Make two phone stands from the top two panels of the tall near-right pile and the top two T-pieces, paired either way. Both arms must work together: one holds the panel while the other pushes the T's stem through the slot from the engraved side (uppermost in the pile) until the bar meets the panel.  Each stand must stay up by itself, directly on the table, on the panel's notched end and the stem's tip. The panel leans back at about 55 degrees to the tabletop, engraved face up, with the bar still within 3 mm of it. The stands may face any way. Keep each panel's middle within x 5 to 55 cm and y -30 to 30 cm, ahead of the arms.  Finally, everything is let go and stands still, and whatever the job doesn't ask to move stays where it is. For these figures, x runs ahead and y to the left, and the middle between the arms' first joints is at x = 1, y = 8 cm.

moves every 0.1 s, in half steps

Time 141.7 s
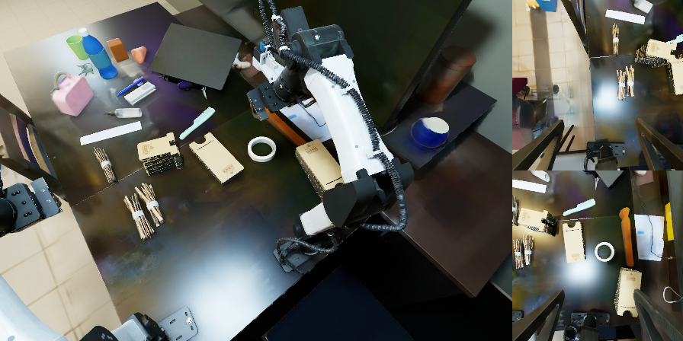C557 R509618372473587541585501553094 L394618301477588540584497555094

R468516506500484500500
R435532509500470500500
R408546514500456500500
R395552520501450503500
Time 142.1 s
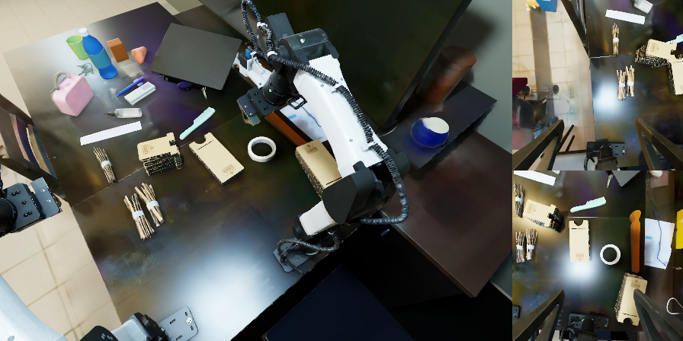C557 R501623372469588536577501564094 L394618301477588540584497555094

R392548523502448505500
R390544522504448506500
R388544522506446508500
R387546519506444508500
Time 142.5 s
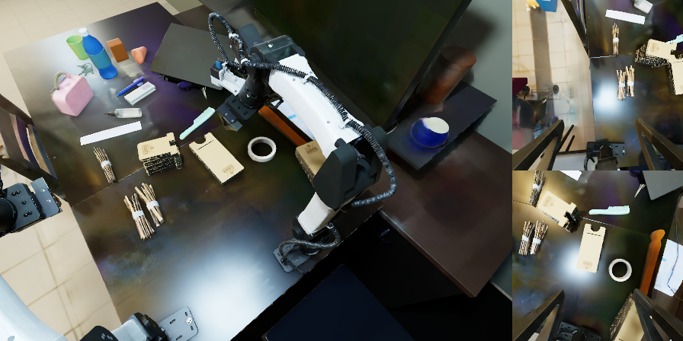C557 R486632375461588527559502581094 L394618301477588540584497555094

R388548517504444508500
R386546515504444508500
R386542515504442508500
R384532516505442510500
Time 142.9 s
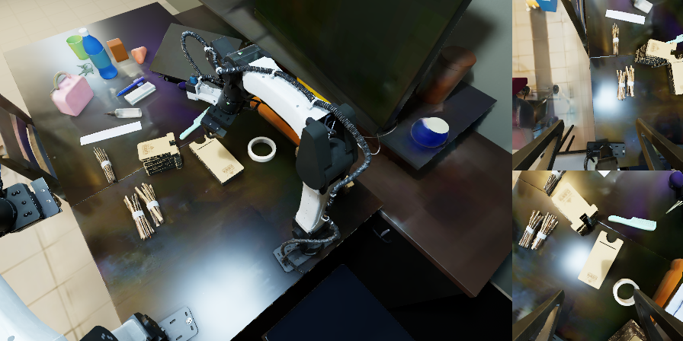C557 R472642377456589514537504593094 L394618301477588540584497555094

R383524518508442513500
R383526513506442513500
R386530510504442512500
R386532510503442510500
